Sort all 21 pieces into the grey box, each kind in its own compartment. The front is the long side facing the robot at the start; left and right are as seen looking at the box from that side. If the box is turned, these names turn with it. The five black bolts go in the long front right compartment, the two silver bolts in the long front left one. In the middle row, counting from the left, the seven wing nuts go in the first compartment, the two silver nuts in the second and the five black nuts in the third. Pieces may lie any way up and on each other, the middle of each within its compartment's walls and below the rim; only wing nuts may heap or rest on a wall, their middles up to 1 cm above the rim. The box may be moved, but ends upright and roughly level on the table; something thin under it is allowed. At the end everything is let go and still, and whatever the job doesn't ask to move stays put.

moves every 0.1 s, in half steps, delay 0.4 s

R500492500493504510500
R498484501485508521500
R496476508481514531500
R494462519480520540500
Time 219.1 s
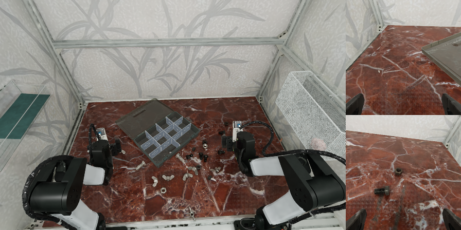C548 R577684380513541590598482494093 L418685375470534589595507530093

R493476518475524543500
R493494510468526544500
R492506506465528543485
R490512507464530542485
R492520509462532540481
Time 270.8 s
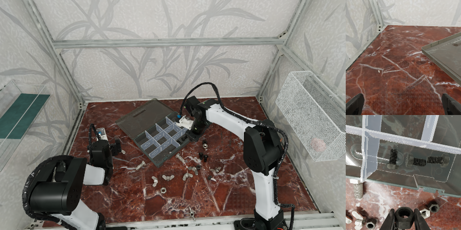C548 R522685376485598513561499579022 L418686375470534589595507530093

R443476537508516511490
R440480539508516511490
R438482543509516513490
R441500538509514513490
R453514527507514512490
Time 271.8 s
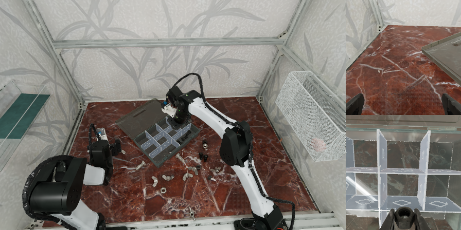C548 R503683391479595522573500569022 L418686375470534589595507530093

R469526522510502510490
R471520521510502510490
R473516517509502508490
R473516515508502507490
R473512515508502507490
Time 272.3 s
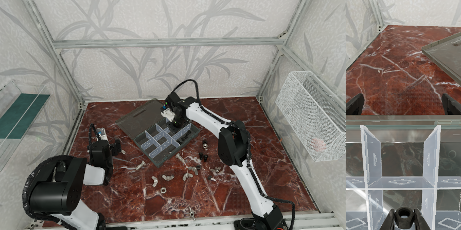C548 R501693393479595523574500567023 L418686375470534589595507530093

R475514513508502507490
R477514512508502507490
R477510509506502505490
R477504509505502506490
R479500508505502506490
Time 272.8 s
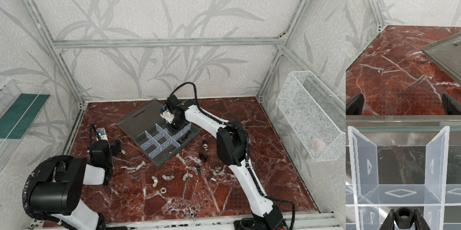C548 R500697394478594524574500567023 L418686375470534589595507530093

R480498507505502506490
R480496507505502506490
R480496507505502506490
R482496506505500504490
R486496505
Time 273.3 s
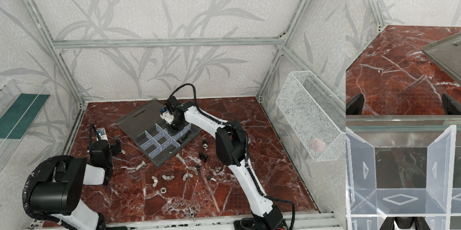C548 R500699395478594525574500567023 L418686375470534589595507530093

R491494504
R496492508
R500492507
R501494504
R501494504
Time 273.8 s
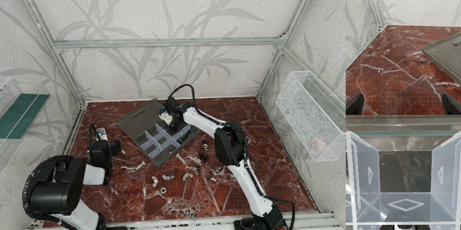C548 R497699395477594526575500567023 L418686375470534589595507530093

R501494504
R500494503
R500494503
hold
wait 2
R503502498
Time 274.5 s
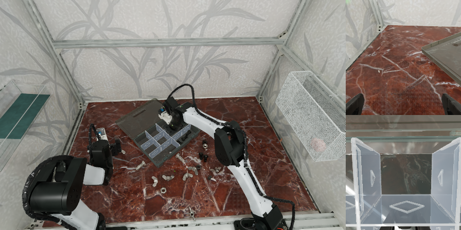C548 R497699395476593527575500567023 L418686375470534589595507530093

R503502498
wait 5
R502500499498500501514
R503500498498500501507
R503500498500500500506
R500498497
R504474495
R506446495
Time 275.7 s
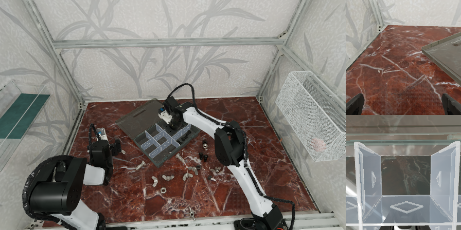C548 R497698396475593527575500567028 L418686375470534589595507530093

R512410489
R515372487
R518358484504496502500
R523362481503492498500
R545402460498486491500
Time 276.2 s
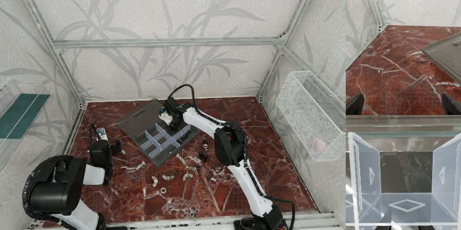C548 R498699394477594525575500567030 L418686375470534589595507530093

R566444441491480484500
R566470441490482483500
R567478443491482484512
R566482444493480488512
R574486436492478486507
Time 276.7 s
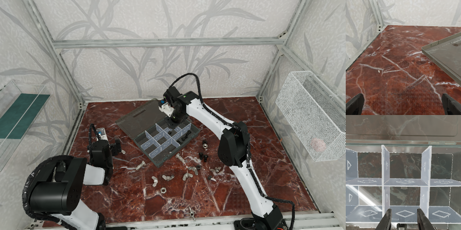C548 R500682392477594525572499569030 L418686375470534589595507530093

R557478456498480491500
R555478460500480493510
R557488456500480493510
R567498443496478491506
R555492457497482492500
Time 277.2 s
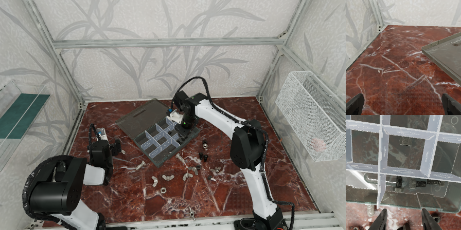C548 R514683379486598514565498576041 L418686375470534589595507530093

R552494462500480493500
R554500458497478492500
R566510444493476490500
R555504457496480491500
R546506464496480491500
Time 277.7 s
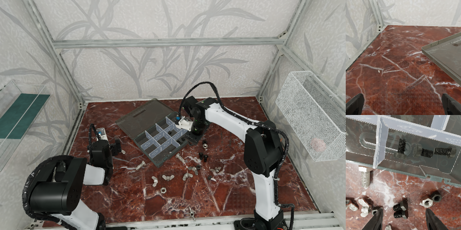C548 R525684370491599509557498582051 L418686375470534589595507530093

R538508470497480492500
R536512468494482492500
R536510471492484493500
R526502481496488495500
R518502487498490497500
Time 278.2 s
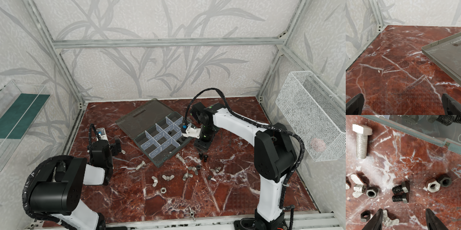C548 R535687362496600504548499588051 L418686375470534589595507530093

R513504488499492498500
R510508490499492498500
R512510489498494497500
R508508491499494498500
R508510491496494498500
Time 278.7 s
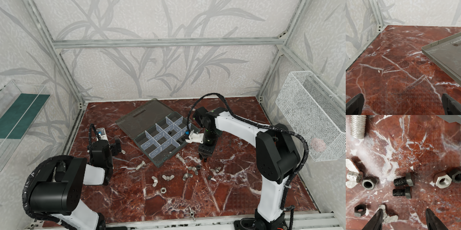C548 R539691359499600500541500591051 L418686375470534589595507530093

R510510490496496498500
R510506490496496498500
R509504488495498496500
R509502488495498496500
R509500488495498496500
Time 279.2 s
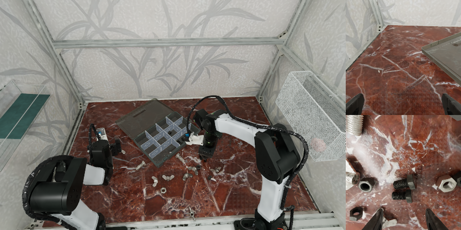C548 R539693358499600501539500592051 L418686375470534589595507530093

R509502488495498496500
R509502488495498496500
R507502490
R507500492
R505500494
R502500496
hold
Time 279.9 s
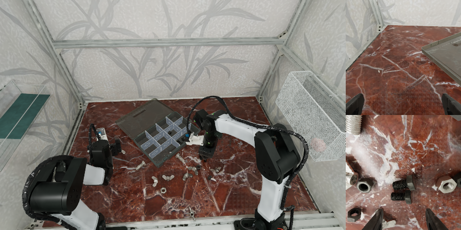C548 R540694358499600501538500592051 L418686375470534589595507530093

hold
hold
hold
R494508499
R492516499
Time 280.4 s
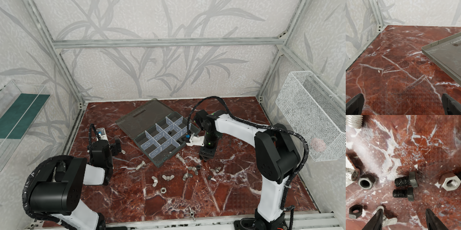C548 R541694357501600499538501592051 L418686375470534589595507530093

R493528498
R496534501
R492536503
R492528506
R492526506
R492526506
R494528505
R494532502
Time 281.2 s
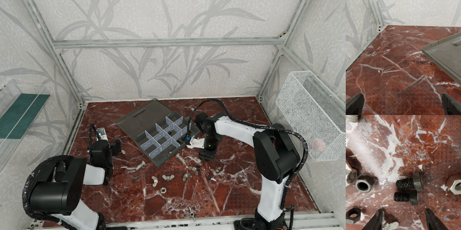C548 R541697356501600498538501592051 L418686375470534589595507530093

R494530502
R494524505
R494518505
R494514505
R494512502
